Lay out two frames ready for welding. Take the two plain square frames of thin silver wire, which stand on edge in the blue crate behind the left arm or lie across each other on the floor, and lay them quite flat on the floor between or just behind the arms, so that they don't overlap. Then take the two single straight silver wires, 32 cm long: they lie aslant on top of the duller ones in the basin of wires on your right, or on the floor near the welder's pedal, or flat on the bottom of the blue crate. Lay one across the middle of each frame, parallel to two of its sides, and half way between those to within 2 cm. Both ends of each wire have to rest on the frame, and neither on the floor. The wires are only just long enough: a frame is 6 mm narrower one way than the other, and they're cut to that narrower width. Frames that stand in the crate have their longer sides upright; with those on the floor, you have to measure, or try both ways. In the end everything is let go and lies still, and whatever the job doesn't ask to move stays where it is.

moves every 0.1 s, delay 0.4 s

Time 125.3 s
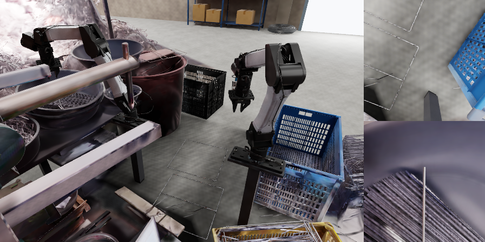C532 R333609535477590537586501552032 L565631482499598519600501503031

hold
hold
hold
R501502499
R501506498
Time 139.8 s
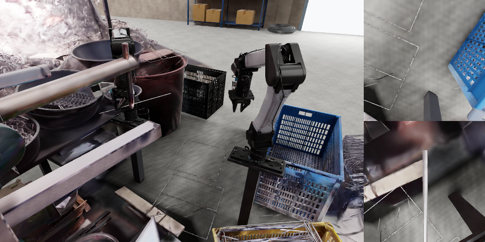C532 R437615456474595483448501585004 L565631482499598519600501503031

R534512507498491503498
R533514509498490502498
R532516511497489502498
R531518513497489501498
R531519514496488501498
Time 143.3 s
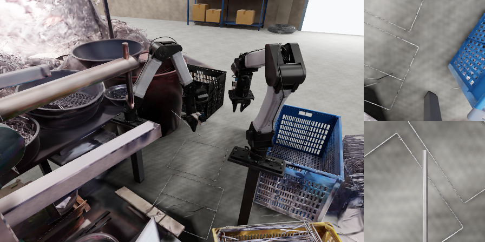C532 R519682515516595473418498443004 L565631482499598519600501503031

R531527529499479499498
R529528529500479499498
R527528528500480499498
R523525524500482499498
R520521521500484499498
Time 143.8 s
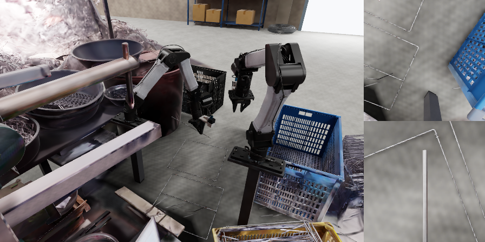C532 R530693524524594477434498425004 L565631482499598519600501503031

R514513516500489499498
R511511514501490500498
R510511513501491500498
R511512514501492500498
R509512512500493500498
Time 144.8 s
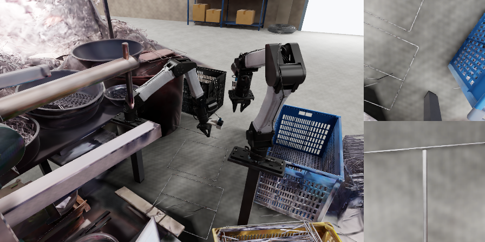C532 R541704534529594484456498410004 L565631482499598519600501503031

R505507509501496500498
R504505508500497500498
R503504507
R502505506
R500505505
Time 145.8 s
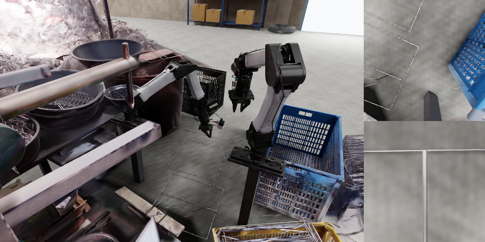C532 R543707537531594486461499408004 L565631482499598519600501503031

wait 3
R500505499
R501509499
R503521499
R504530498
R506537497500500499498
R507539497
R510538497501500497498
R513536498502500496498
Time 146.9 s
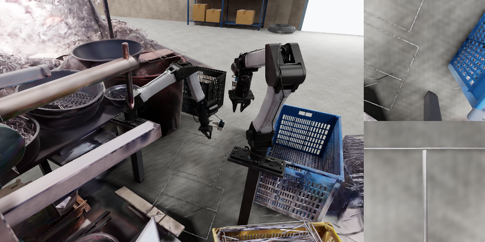C532 R543715537529594485462497408004 L565631482499598519600501503031

R514536498502500496498
R514536497501501497498
R513536496501501497498
R511532495
R508525494
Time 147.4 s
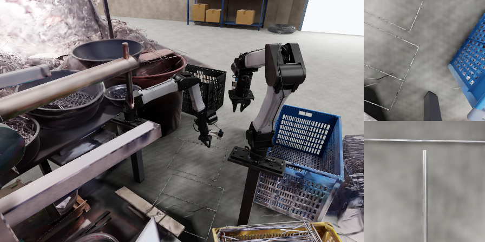C532 R544730537530594485463497407004 L565631482499598519600501503031

R508519494
R508515495
R508513496
R505512495
R503511493
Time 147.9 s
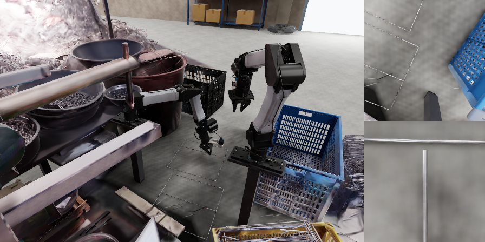C532 R546743537531594486463498407004 L565631482499598519600501503031

R501509493
R501508493
R502509493
R502509494
R502507493
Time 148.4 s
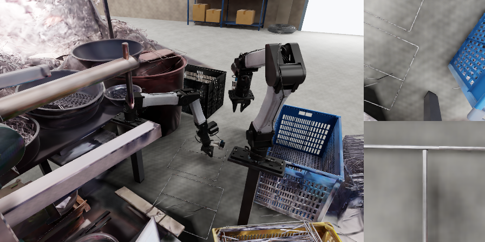C532 R549748538533593487463500407004 L565631482499598519600501503031

R500504493
R500502493
R502500494
R502500494
R502500494
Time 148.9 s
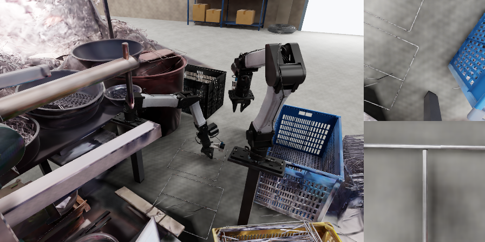C532 R549751537533594486463499407004 L565631482499598519600501503031

R502500495
R501500497
hold
hold
hold
R500502501
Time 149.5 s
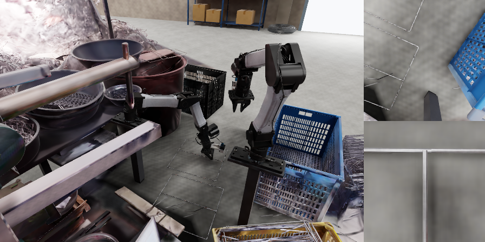C532 R549751536532594486462499408004 L565631482499598519600501503031

R500503501
R500506500
R500508500
R499508499
R499507499
R499505499500501500498
R501503500
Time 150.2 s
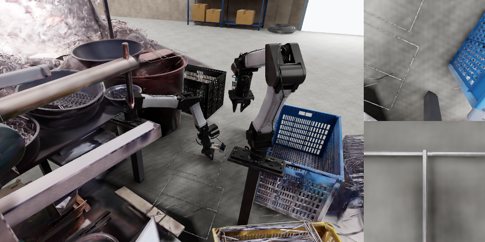C532 R550752536533593486462500407004 L565631482499598519600501503031

hold
hold
hold
hold
R499501499500500500533
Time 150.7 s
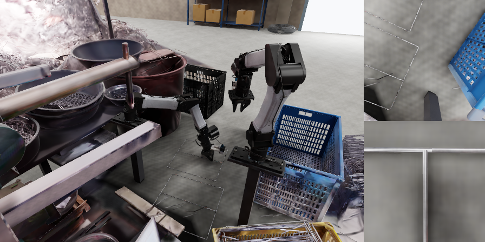C532 R550754536533593486462500407004 L565631482499598519600501503031

R499501499499500500533
R499501499499500500523
R498501499
R498501499
R498501499
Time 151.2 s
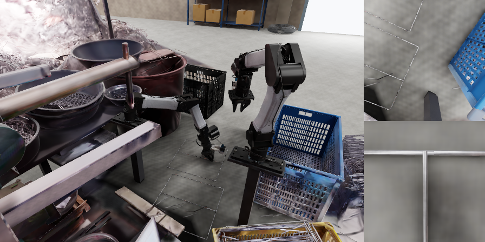C532 R550754536533593486462500407035 L565631482499598519600501503031

R503496501500500499500
R508491504501500498500
R513486506501500497500
R517481508502500496500
R517478508502500496500
R517475508502500496500
R514463507501500497500
R514452507501500496500
R514436507502500496500
R517426508502500495500
R519432508503500494500
R519443509503500494500
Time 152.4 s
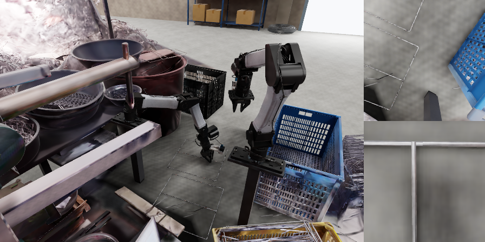C532 R546751534529594484462496407035 L565631482499598519600501503031

R516463508502500494500
R511477506502500496500
R510484505501500496500
R512484505502501496500
R513483506502500496500
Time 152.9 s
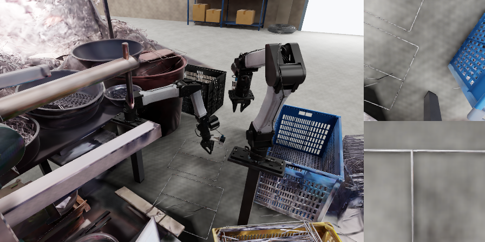C532 R547733534530594485462497407035 L565631482499598519600501503031

R513483505502501496500
R513483506502500496500
R513485506502500496500
R509491504501500497500
R503498501
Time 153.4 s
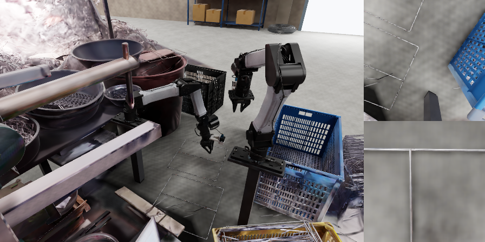C532 R546733534529594484462496407035 L565631482499598519600501503031

R497503499
R496504498
R497504498
R497503497
R497503498
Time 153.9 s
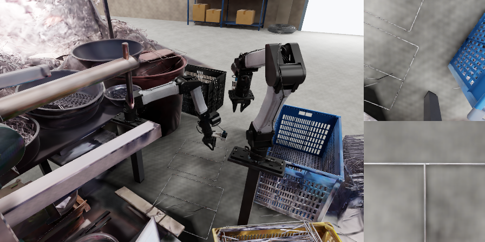C532 R550729536533593486462499408035 L565631482499598519600501503031

R497503498
R497503498
R497503498
R497503498
R498503498
R498503498
R498503499
R498503499
R498503499
R498503499
R498502499
R498503499
R498503499
R499502500
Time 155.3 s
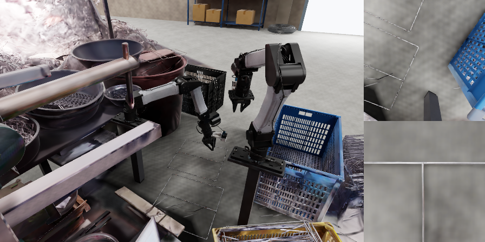C532 R550729536533593486462499408035 L565631482499598519600501503031

done
